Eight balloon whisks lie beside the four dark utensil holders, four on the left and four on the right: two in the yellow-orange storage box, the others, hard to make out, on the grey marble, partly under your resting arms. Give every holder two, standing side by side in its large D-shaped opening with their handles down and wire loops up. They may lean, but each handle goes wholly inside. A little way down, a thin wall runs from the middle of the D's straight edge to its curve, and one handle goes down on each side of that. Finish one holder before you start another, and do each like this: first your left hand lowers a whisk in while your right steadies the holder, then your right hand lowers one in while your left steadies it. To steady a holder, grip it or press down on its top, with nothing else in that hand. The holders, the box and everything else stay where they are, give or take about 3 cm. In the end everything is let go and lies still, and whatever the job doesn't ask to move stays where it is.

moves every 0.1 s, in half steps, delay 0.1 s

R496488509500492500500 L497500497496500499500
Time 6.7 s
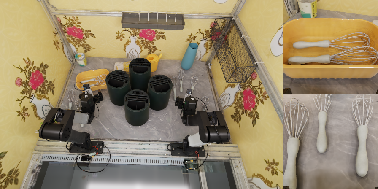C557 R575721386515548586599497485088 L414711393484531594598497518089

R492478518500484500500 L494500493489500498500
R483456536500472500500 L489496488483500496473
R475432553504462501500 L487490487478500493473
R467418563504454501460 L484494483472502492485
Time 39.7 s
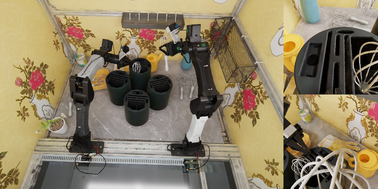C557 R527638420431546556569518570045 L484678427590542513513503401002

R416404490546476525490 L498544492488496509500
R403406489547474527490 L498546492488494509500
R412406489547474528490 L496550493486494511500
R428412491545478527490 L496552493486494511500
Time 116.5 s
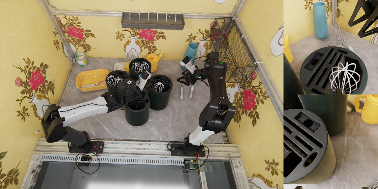C557 R557672393437568538559510580061 L511662374572529563566500425001

R552562550471550478500 L487494499495530507500
R550560550471548478500 L492488500497530505500
R548558551472548477500 L493488504497530505500
R548558551474548477500 L497492505497530505500
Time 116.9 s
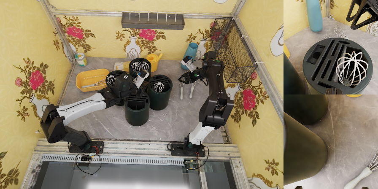C557 R562680397449578536574519564061 L509665376575535556559500420001

R550560548474548477500 L501502506495530507500
R548558549474548477500 L503508505496530509500
R547556547474550477500 L505510505494530510500
R546554543474550477500 L505506505495528507500
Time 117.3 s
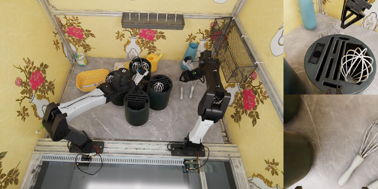C557 R568691404464588531589523540061 L508667380580539546550500413001

R543552538472548477500 L508504507495526505500
R534536525481534480500 L506500499497520503500
R531534520479534480500 L508500500498520502500
R527530512480532482500 L510496500498518502500
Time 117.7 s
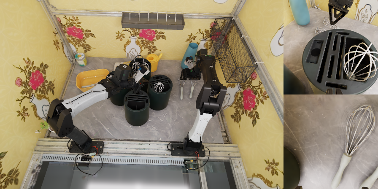C557 R573698410474593525596521520061 L508669382582543538543500410001

R526528517482530482500 L509494504498516500500
R523530511482528483500 L509494504498514500500
R522528507482524483500 L509494502498512500500
R520522506484520485500 L511492504500512500500
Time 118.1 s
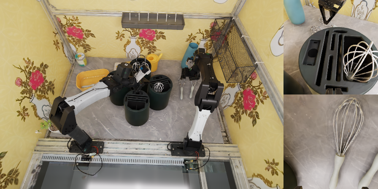C557 R575702412482597519598518504061 L510671383583546533538499407001

R518520506486518485500 L511492504500510500500
R515514501489512486500 L506490501500508498500
R513514501489512486500 L506490501498508498500
R513516503489514486500 L511490502498508498500
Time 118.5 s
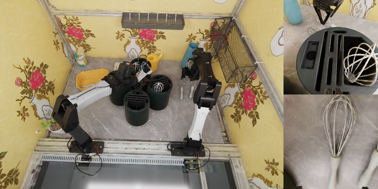C557 R577705413486598513599515492061 L511672384583547531535499406001

R513518505489514486500 L513490505498508498500
R513516503491510488500 L509492502500508498500
R510512500493504487500 L503490497500508498500
R510506498497502488500 L501488496500506498500
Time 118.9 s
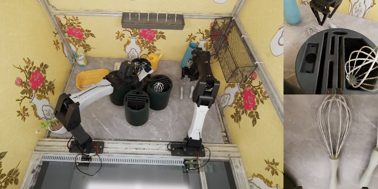C557 R577707414487599509598514486061 L513672385583548529534499406001

R508504500499500488500 L501486496500506498500
R507504503500498490500 L502486498500506498500
R506504501500498490500 L502484498499506496500
R507504503500498490500 L502486498499506496500
